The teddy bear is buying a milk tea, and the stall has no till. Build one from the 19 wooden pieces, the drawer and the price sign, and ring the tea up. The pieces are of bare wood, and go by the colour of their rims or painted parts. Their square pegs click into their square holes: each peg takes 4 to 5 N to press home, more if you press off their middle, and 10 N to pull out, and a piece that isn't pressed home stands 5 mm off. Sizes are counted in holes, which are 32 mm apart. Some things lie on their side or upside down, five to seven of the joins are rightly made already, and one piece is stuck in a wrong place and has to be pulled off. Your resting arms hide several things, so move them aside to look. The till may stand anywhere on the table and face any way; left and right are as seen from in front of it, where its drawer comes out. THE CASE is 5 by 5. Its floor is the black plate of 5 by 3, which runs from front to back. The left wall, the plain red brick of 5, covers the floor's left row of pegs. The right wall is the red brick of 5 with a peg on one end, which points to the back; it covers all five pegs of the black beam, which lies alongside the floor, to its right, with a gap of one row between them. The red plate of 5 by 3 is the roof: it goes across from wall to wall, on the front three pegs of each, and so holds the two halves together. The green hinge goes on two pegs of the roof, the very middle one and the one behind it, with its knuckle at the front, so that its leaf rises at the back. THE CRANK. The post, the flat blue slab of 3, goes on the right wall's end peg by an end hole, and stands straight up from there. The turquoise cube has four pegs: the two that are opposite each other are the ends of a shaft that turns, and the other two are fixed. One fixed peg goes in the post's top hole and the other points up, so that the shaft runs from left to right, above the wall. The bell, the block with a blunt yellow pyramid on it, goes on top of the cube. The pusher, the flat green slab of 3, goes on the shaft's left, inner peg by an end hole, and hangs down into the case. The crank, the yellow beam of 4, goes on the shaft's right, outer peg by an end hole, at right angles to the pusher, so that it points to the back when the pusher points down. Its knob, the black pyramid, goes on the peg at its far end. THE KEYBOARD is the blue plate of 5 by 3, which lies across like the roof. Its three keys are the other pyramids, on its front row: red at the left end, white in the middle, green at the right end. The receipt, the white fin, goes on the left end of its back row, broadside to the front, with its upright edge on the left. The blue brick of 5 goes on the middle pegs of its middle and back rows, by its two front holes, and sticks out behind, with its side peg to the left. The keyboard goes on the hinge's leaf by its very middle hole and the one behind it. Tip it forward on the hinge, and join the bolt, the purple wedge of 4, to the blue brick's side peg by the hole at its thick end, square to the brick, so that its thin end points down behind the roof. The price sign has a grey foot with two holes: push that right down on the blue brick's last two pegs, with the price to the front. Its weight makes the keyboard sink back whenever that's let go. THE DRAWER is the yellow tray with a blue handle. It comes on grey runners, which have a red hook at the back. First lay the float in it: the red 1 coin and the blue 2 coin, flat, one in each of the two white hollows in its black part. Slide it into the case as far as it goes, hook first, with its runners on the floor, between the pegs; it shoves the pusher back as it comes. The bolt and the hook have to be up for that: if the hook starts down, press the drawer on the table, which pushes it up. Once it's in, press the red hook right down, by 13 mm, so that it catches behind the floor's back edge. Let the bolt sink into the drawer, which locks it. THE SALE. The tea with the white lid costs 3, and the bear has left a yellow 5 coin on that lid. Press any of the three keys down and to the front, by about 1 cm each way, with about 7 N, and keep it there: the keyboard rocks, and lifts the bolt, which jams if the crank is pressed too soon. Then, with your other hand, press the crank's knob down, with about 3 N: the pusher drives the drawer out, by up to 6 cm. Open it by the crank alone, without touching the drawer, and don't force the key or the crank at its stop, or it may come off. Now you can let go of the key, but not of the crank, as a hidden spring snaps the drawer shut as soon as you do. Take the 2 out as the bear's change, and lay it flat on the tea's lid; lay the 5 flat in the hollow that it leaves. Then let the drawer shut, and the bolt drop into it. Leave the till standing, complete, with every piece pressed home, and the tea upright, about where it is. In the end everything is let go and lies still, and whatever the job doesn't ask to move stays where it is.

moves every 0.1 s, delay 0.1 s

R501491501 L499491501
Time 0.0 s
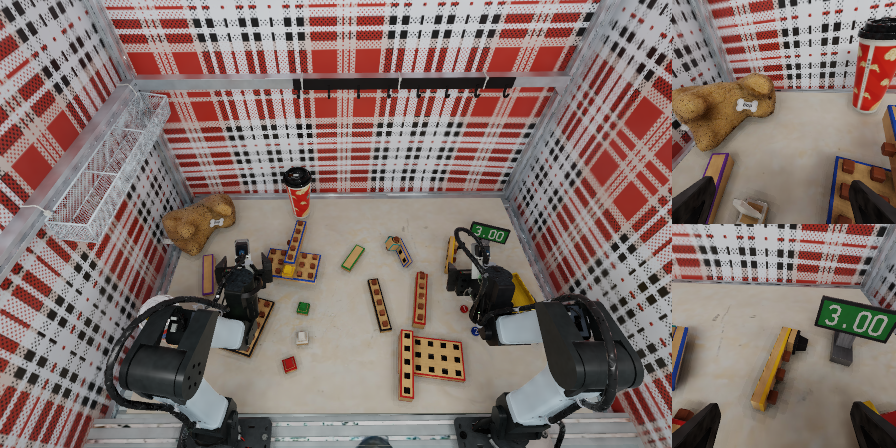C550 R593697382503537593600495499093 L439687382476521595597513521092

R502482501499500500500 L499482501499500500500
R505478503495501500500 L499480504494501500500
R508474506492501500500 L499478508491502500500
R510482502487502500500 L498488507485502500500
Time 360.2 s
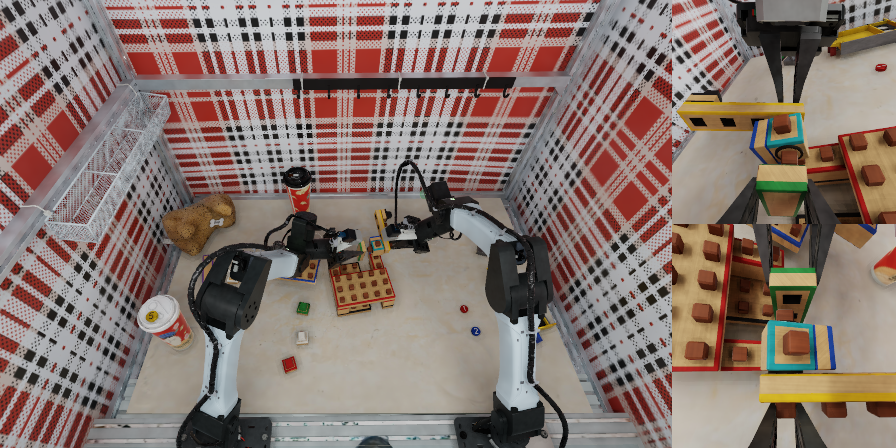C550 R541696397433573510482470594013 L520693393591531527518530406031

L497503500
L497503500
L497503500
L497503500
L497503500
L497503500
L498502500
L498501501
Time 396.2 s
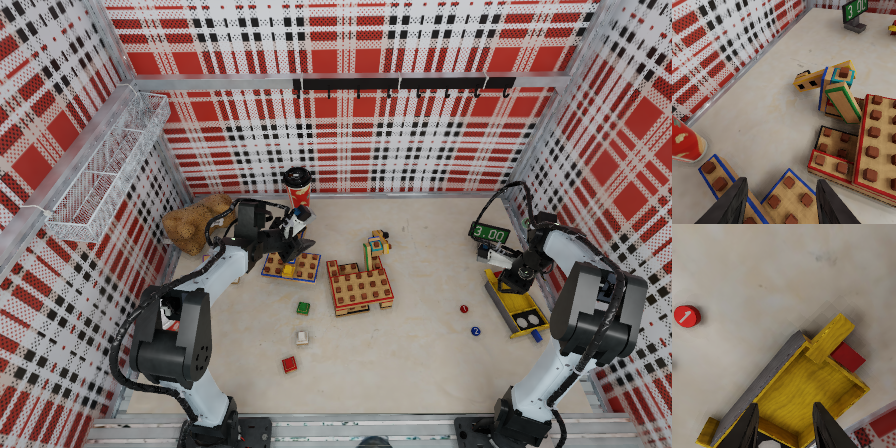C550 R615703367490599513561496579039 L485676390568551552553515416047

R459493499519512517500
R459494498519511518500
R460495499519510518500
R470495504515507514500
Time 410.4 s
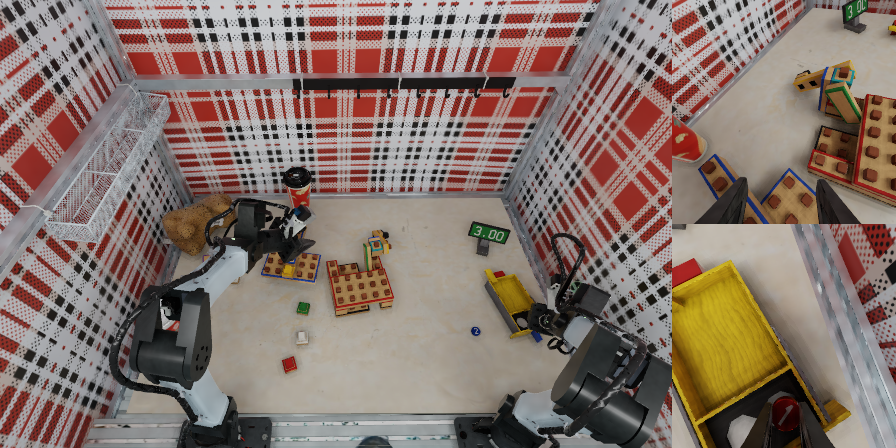C550 R636709350517581556596499473019 L485676390568551552553515416047

R497507497
R497507497
R497507497
R497507497
R497507497
R497507497
R497507497
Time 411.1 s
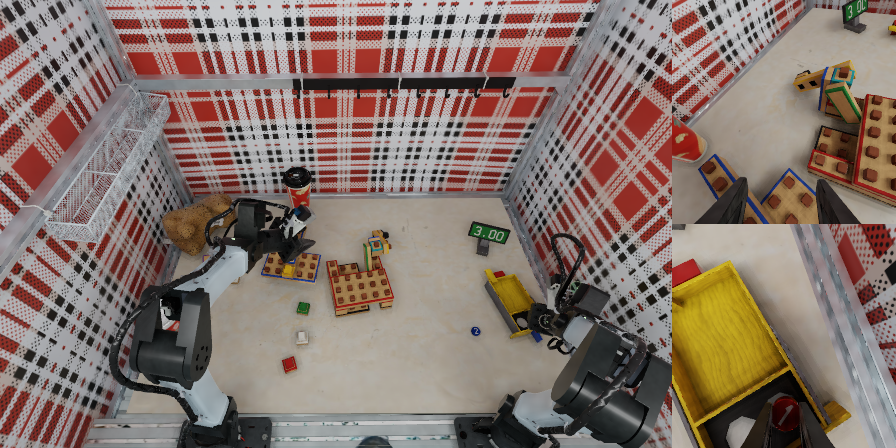C550 R636710350517581556596499473019 L485676390568551552553515416047

R497506497
R497504498
R497504498
R498504498
R498504497
R498504497
R497504498
R497504498
R497504498
R498504498
R498504498
R498503498
R498503498
R499503498
R499503499
R498503499
R498503499
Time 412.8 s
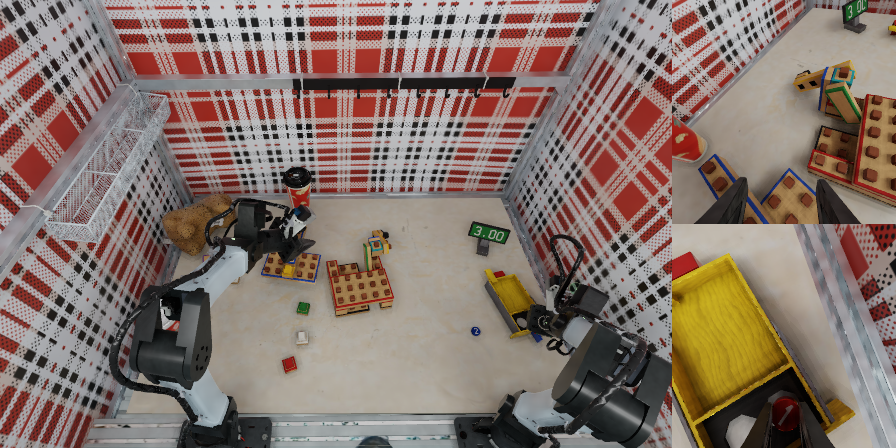C550 R636711350517582555596499473019 L485676390568551552553515416047

R499504499
R499505499
R499506499
R499506499
R499505499
R499504499
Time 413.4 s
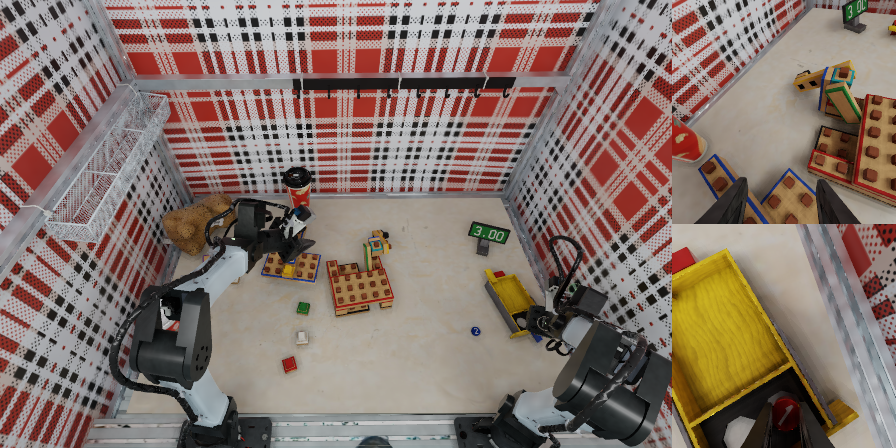C550 R636712350516582555596499473019 L485676390568551552553515416047

R499503499
R499503499
R499502499
R498503499
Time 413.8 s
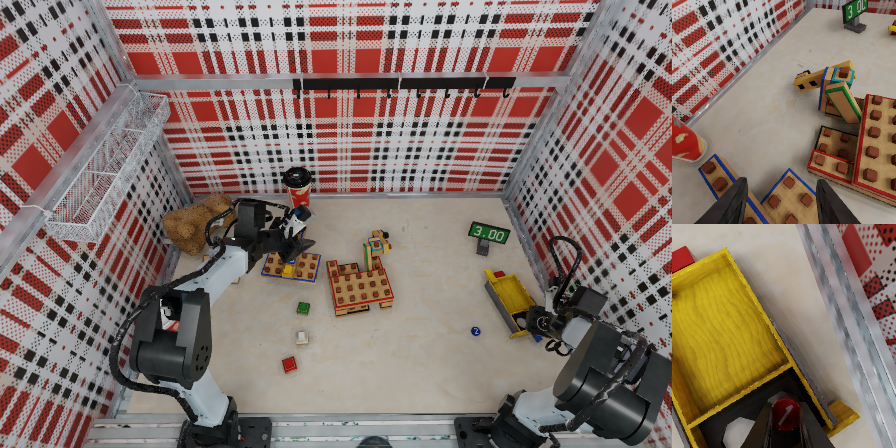C550 R636712349517582555596499472019 L485676390568551552553515416047

R498503499
R498503499
R499502499
R499502499
R499502499
R499502499
R499502499
R499502499
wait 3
R500501499500500500514
R500501499500500500507
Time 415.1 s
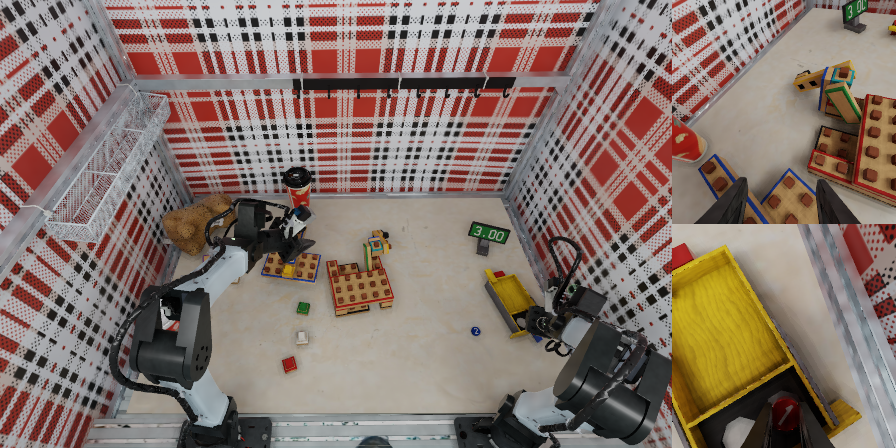C550 R635712349516582555596499472020 L485676390568551552553515416047

hold
R498501499
R499501499
R499501499
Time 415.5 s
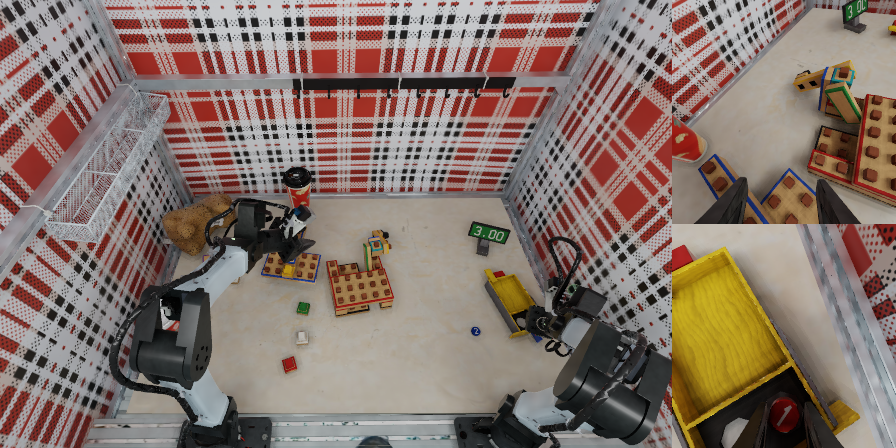C550 R636712350517582555596499472027 L485676390568551552553515416047

hold
R498493495
R498485490
R492473484498499501500
R488463481498497501500
R476463489495491501500
R466468496491485502500
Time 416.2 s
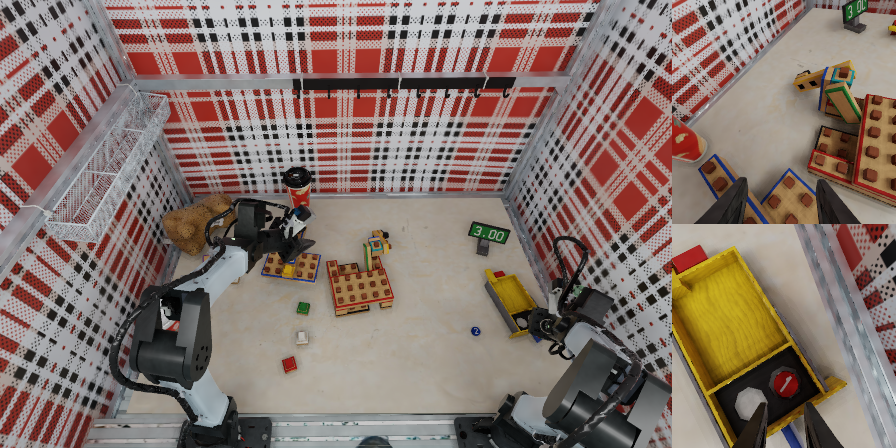C550 R633704345517582554596499472027 L485676390568551552553515416047

R468480499491486503500
R464487498488485503500
R463488497486484502500
R459487500486481501500
